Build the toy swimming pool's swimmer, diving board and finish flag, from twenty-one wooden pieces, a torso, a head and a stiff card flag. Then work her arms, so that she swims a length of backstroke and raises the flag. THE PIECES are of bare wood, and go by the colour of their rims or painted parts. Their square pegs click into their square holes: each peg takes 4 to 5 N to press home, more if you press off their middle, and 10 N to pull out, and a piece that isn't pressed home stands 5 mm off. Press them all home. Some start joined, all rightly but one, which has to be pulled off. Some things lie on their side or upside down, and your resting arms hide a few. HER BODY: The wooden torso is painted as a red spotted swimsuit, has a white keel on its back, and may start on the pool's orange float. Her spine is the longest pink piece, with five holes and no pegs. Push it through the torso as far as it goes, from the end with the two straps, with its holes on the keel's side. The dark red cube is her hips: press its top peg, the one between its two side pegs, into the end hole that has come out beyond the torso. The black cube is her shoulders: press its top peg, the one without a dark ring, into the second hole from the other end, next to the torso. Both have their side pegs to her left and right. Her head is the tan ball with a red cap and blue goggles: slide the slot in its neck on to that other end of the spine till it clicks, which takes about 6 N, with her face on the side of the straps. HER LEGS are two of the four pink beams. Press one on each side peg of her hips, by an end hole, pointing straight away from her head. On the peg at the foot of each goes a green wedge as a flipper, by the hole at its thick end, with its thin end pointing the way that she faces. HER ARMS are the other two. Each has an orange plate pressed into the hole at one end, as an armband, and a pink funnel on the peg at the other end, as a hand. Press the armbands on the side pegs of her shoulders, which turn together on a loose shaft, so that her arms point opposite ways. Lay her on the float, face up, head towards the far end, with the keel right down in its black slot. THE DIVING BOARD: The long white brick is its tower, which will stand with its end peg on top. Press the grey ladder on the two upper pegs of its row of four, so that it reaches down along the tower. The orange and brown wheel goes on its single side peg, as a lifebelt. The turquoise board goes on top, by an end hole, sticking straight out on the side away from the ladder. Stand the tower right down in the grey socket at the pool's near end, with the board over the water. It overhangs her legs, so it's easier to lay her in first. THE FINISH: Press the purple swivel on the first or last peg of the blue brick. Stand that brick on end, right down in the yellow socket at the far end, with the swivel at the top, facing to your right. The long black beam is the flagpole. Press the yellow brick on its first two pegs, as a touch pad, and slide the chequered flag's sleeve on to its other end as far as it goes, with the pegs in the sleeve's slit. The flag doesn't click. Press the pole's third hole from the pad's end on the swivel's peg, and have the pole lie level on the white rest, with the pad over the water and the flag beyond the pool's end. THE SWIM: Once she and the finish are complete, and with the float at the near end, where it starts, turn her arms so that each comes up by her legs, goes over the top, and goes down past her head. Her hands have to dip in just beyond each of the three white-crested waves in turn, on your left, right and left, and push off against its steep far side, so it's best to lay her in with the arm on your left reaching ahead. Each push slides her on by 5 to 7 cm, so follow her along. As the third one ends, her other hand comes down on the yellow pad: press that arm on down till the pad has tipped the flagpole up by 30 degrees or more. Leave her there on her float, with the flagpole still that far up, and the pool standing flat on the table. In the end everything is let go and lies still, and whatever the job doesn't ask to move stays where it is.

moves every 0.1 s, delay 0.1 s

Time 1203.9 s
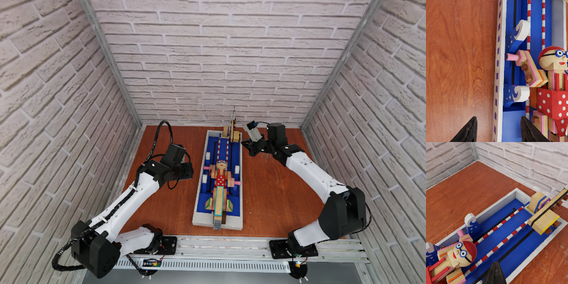C551 R531665376434551554571521567000 L471679348526586545596472498047

R500507468473526523500 L508499502497495498500
R500508469474526523500 L508499501498496499500
R500510469475527524500 L507499501498496499500
R500510470475527524500 L506499501498496499500
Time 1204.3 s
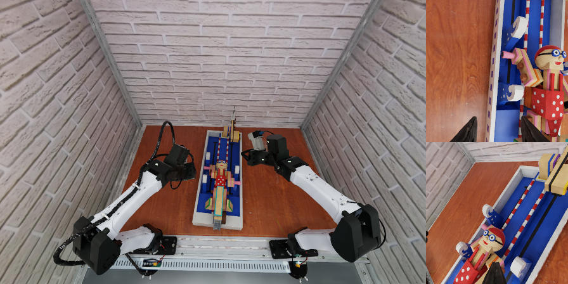C551 R530669362434552554575552540000 L474680348527586543595470501047

R500512471475527524500 L505498502498496499500
R500513472476528524500 L505498502499497499500
R500517472476528524500 L505498502499497500500
R500519472476528525500 L505499502499497500500
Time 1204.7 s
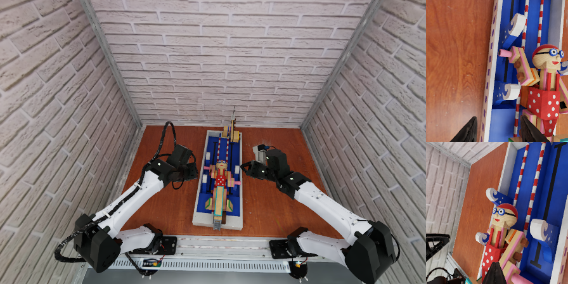C551 R529675348434553554566575508000 L476680347528587542595468503047

R500521474477528525500 L504499502499497500500
R500522476477528524500 L503499502
R501520481480526522500 L503498502
R502518487483525520500 L503498503499498500500
